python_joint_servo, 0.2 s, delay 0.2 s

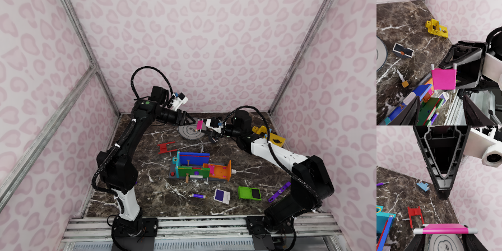R joints 24 90 62 19 -45 -38, 368 -7 289, 34 93 -13, 83 -23 52, 42. L joints -18 103 109 -60 52 -2, 368 51 314, 10 -85 -51, -57 -47 67, 57. Camera -140 64 874, 66 -1 -75, -2 -100 0
right.servo_j([0.424, 1.569, 1.081, 0.323, -0.779, -0.670])
right.gripper.move(0.042)
left.servo_j([-0.309, 1.805, 1.903, -1.051, 0.903, -0.044])
left.gripper.move(0.057)

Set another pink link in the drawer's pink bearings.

right.gripper.move(0.000)
left.servo_j([-0.304, 1.792, 1.901, -1.060, 0.918, -0.036])
left.gripper.move(0.059)
